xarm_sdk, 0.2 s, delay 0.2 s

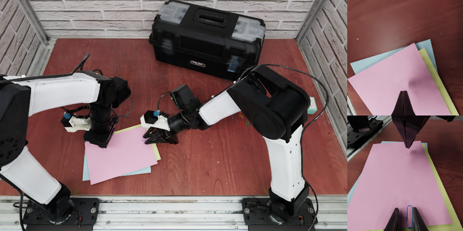R 224 76 20, -25 85 -46, 96 26 -3, 21. L 195 220 38, -19 21 -96, 96 -18 -22, 0. Camera -118 -6 707, 53 0 -85, 0 -100 0
right.set_servo_cartesian([224.3, 76.3, 19.8, -176.0, -62.4, 101.6])
right.set_gripper_position(192)
left.set_servo_cartesian([194.7, 220.4, 38.0, -167.0, -9.4, 77.4])
left.set_gripper_position(0)

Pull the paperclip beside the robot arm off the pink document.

right.set_servo_cartesian([226.3, 69.8, 5.8, -174.8, -59.9, 98.5])
right.set_gripper_position(134)
left.set_servo_cartesian([194.3, 219.3, 37.8, -167.0, -9.1, 78.0])
